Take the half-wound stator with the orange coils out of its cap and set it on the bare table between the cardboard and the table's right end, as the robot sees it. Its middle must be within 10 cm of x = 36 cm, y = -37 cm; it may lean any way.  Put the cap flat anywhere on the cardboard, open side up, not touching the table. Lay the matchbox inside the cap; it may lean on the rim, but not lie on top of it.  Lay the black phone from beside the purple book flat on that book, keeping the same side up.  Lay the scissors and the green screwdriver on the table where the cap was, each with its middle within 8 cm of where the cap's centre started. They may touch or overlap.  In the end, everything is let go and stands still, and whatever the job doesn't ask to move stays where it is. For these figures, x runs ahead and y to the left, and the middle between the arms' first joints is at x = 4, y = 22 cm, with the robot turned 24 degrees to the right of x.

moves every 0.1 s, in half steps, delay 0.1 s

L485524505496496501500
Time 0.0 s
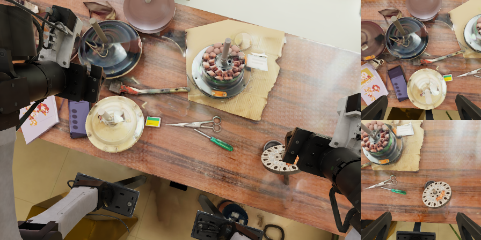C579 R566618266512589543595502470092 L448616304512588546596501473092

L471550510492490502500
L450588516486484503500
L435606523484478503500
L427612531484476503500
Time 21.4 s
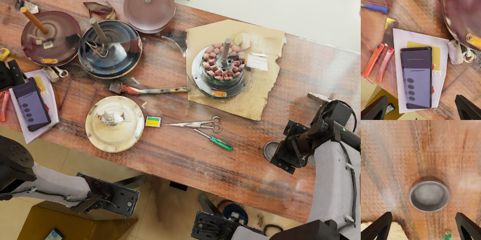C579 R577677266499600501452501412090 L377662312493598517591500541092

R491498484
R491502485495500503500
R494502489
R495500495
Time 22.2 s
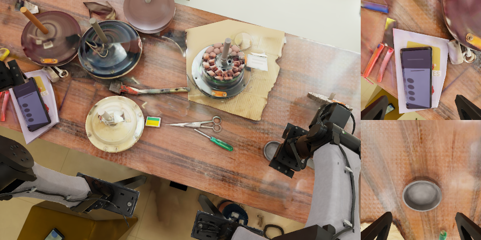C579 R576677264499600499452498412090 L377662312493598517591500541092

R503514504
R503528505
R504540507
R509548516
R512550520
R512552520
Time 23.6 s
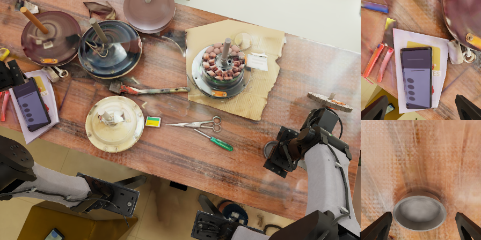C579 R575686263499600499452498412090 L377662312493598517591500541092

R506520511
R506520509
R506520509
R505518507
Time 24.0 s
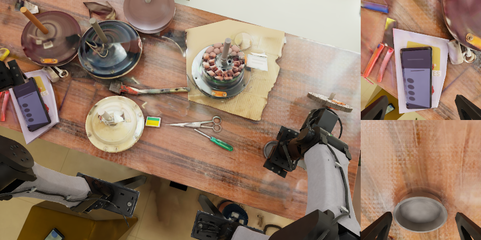C579 R575687264499600499452499412090 L377662312493598517591500541092

R503514505
R503506504
hold
hold
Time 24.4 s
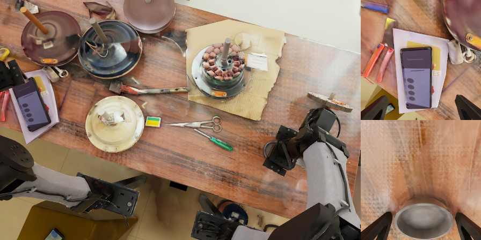C579 R576689265499600499452499412090 L377662312493598517591500541092

hold
hold
R500500498500500500460
R500500498500500500460
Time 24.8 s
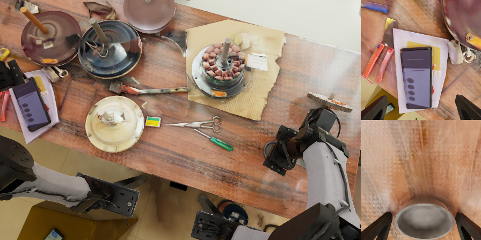C579 R576689265499600499452499412081 L377662312493598517591500541092

R498500498500500500460
R500500498500500500460
R498500498500500500460
R500500498500500500460
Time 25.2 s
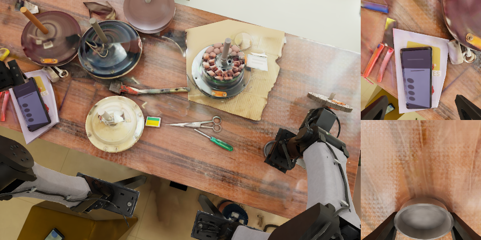C579 R576689265499600499452499412070 L377662312493598517591500541092

R498470500
R498440500
R484420532
R473404567
R455416611
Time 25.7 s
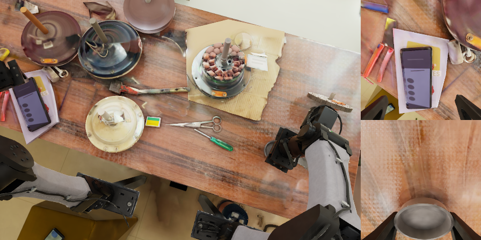C579 R575685267499600498453498412070 L377662312493598517591500541092

R441444624
R433480624493508505490
R435494621491510506490
R448504598493512504490
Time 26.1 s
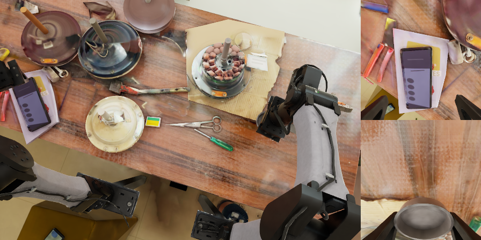C579 R566678289500600502456502410070 L377662312493598517591499541092

R458514578496510503490
R475528536495510503490
R489538515494508501490
R498532509498508500490
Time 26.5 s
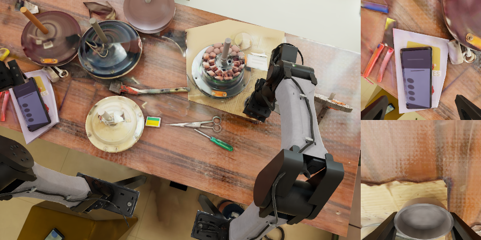C579 R560683301499600499455499411070 L377662312493598517591499541092

R500528510
R500520508
R499514506
R500506508
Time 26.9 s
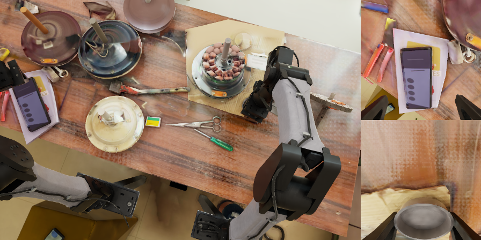C579 R560687301499600498453498412070 L377662312493598517591499541092

R499504506
R499504504
R499504504
R499502504
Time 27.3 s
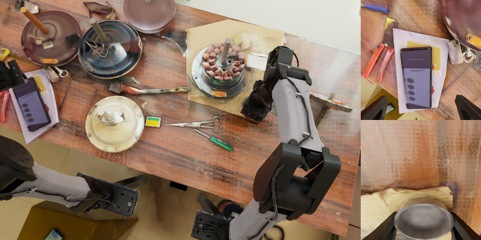C579 R560687302500600499452499412070 L377662312493598517591499541092

hold
hold
hold
hold
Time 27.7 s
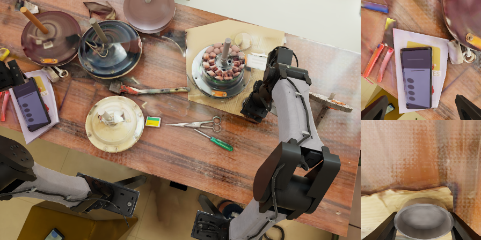C579 R560687302499600499452499412070 L377662312493598517591499541092

hold
hold
hold
hold
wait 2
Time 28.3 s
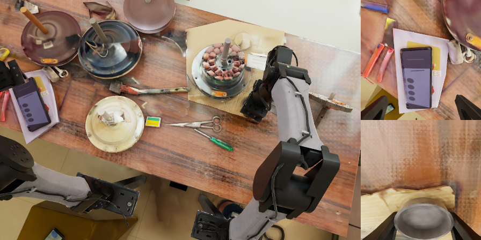C579 R560687302500600499452499412070 L377662312493598517591499541092

hold
R500500498500500500520
R500500498500500500520
R500500498500500500518
hold
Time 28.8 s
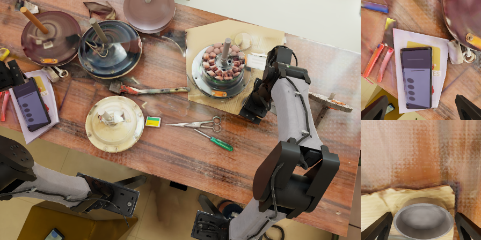C579 R560687302499600499452499412089 L377662312493598517591499541092

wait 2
R499466496
R498434492
R473404487500494502494
R447384480503490504494
R392394469504480509483
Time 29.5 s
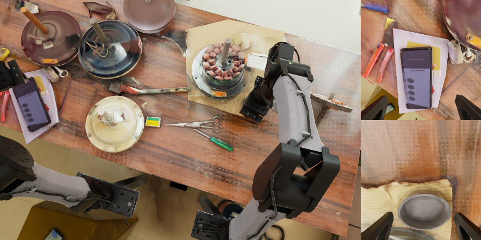C579 R559683302499600498453498412085 L377662312493598517591499541092

R352408462507472513486
R327432459507468517480
R321456450502468520487
R325472452500470522489
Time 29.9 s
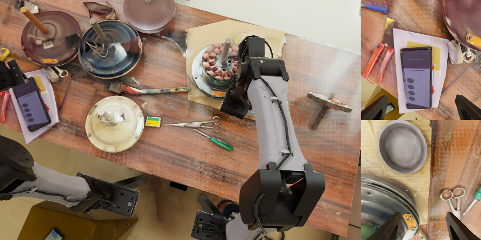C579 R536672300496600501469500405061 L377662312493598517591499541092

R330478455502472522500
R331482459503474524500
R328482465507474523500
R336486476507476525500
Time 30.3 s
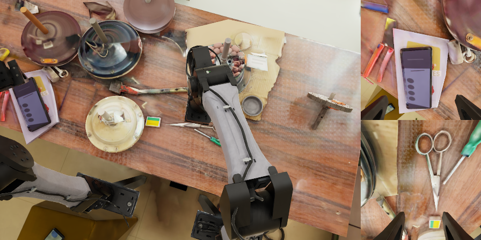C579 R508673294489599497489496401054 L377662312493598517591499541092

R343492479507476525500
R388512490506486519500
R423530503503494516500
R462524512502500512500
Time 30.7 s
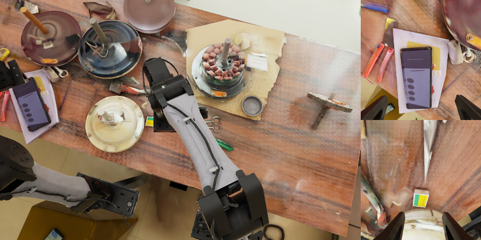C579 R485674289483598497504498400054 L377662312493598517591499541092

R482514512502504510500
R491502506502504508500
R494500501500502508500
R496500499499502506500
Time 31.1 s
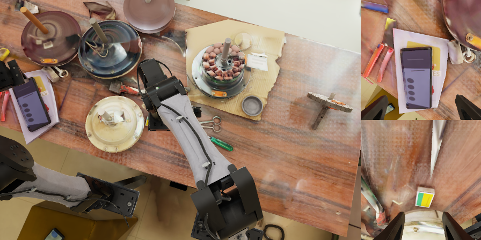C579 R483677290481598499504499400054 L376662312493598517591499541092

R498500498499502506500
R497500496
R497498496
R498494500
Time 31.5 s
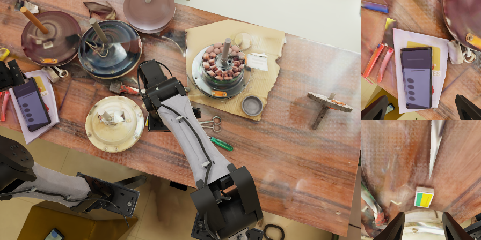C579 R482678290479598498503499400054 L376662312493598517591499541092

R500492502
R502492502
R502492502
R502494502
R493514504501500506500
R481536506500500512500
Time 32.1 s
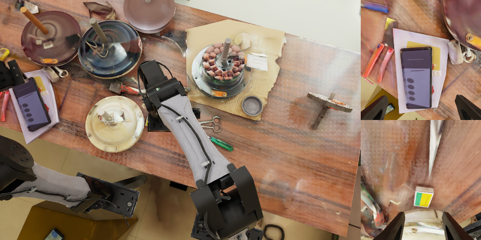C579 R481678290478598498503498400054 L376662312493598517591499541092

R477550507500500512500
R475554509502500508500
R479554508
R481556506
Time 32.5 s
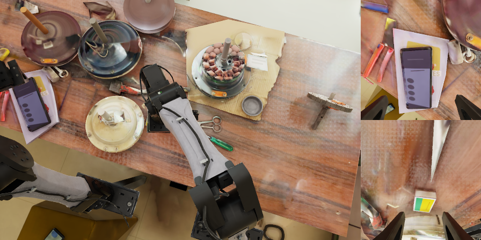C579 R480682290473596499503500400054 L376662312493598517591499541092

R489546498
R493536493
R494526491
R493522493
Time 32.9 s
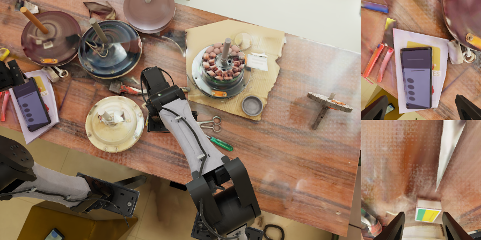C579 R479686291473596500502501400054 L376662312493598517591499541092

R493518495
R493518493
R493518493
R495518493
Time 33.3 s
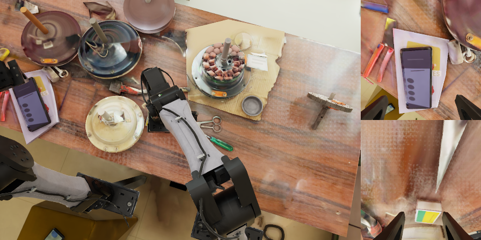C579 R479686291473596500502501400054 L376662312493598517591499541092

R495516493
R497510495
R500504498
hold
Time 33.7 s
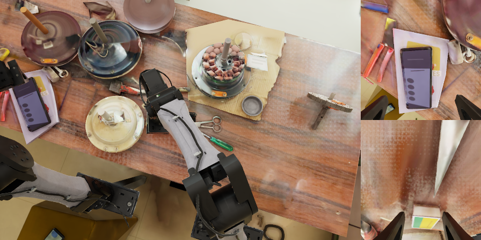C579 R478689290473596498503499400054 L376662312493598517591499541092

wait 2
R500500500500500500495
R500500500500500500495
R500500500500500500492
R500500500500500500492
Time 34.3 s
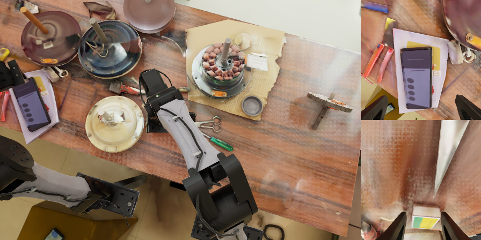C579 R478689290473596498503499400048 L376662312493598517591499541092

R500500500500500500492
R500500500500500500492
R500500500500500500492
R500500500500500500492
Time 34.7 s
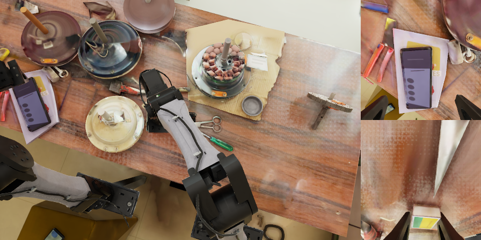C579 R478689290473596498503499400036 L376662312493598517591499541092

R500500500500500500492
R500500500500500500492
R500500500500500500492
R500500500500500500495
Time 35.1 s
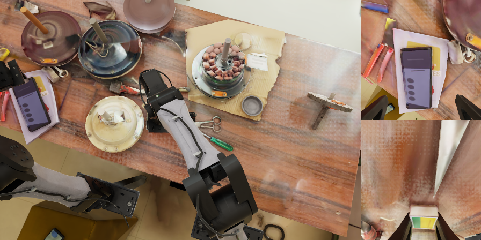C579 R478689290473596498503499400031 L376662312493598517591499541092

R500500500500500500495
R515470501500500500506
R529440500
R567420497500508498500
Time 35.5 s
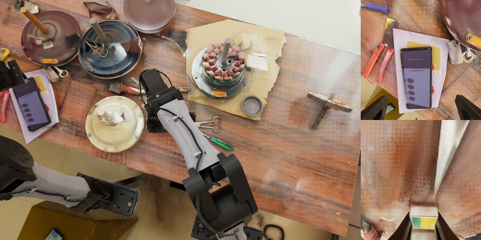C579 R478689290473596498503499400031 L376662312493598517591499541092

R603402494501514496500
R644400498505524493500
R669418486504528489500
R684448479497530484500
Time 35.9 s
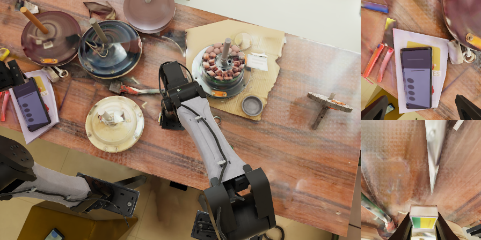C579 R493679291473596501491499400031 L376662312493598517591499541092

R686464481496530480500
R685468496496530478500
R683468506496530478500
R678468521496530478500
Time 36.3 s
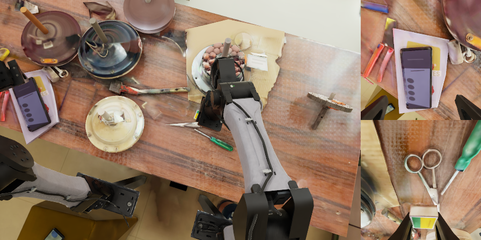C579 R521677291479598503469496405031 L376662312493598517591499541092

R675470540498528480500
R667484548494526481500
R659498541488526482500
R612514520489516484500
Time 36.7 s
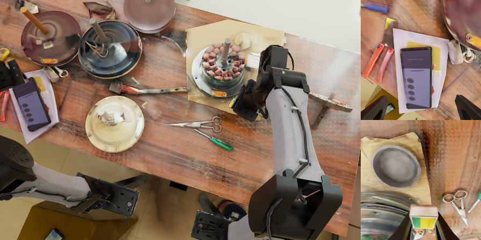C579 R548674300487599507450500414031 L376662312493598517591499541092

R570526504489508488500
R532518487492500491500
R517506493495496493500
R515498493496496493500
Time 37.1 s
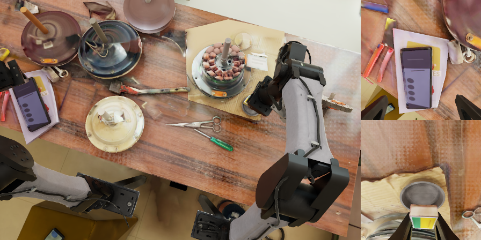C579 R559678303490599504443498418031 L376662312493598517591499541092

R515498493496496493500
R517496493496496493500
R517496493496496493500
R513496493497496495500
R507496496
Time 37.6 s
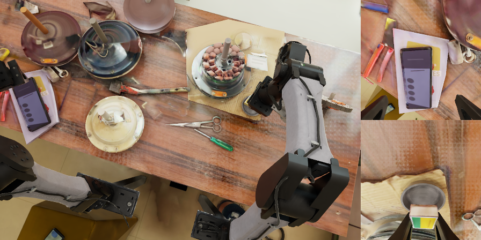C579 R559679302492600504444499417031 L376662312493598517591499541092

R505496497
R504496497
R502494500
R502494500
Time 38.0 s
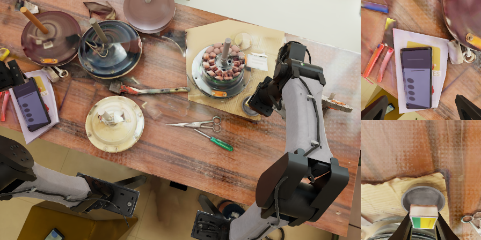C579 R560679302493600502445498416031 L376662312493598517591499541092

hold
hold
hold
hold
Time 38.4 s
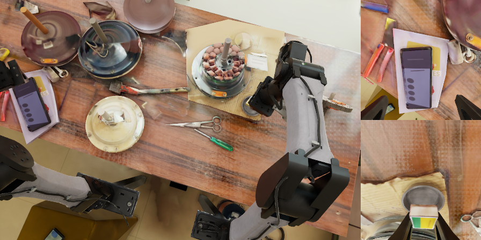C579 R560678302493600502445498416031 L376662312493598517591499541092

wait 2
R502508500
R506514499
R506522499
R504530499
R495536503
R489538506
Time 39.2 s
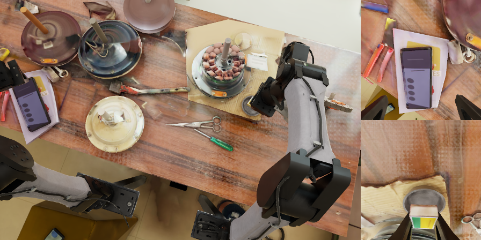C579 R561679301493600502444498417031 L376662312493598517591499541092

R489536506
R489534506
R491528506
R491522506
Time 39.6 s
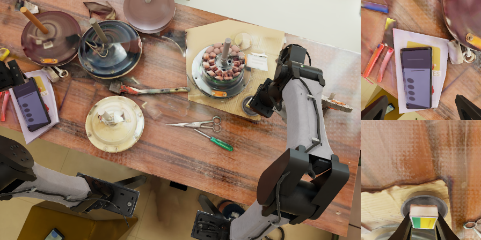C579 R561682302493600502444498417031 L376662312493598517591499541092

R491520504
R491518504
R490516502
R490516502
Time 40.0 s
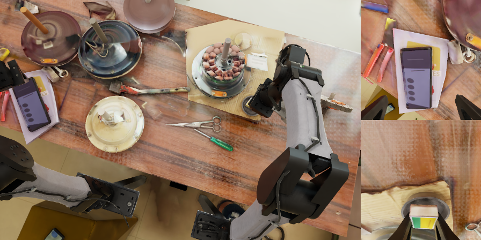C579 R562683302493600502444498417031 L376662312493598517591499541092

R490514502
R493508504
R496504503
hold
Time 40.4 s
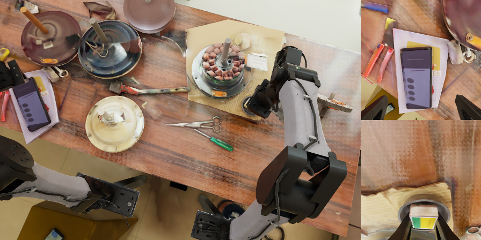C579 R561685302493600502445498416031 L376662312493598517591499541092

hold
hold
hold
R500500498500502500514
